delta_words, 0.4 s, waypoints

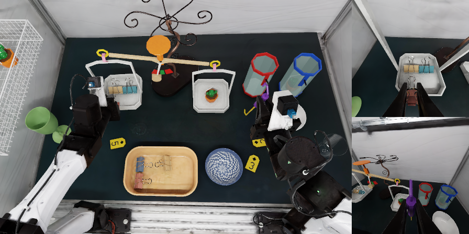R 184 557 275, -13 9 99, 99 0 13, 14. L -270 703 373, -1 52 86, 100 -1 2, 17. Camera 876, -6 92 39, 100 7 0

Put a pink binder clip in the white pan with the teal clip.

R right 0 tipaway 0 close 14 L left 1 down 16 away 22 tipaway 5 cw 1 close 7
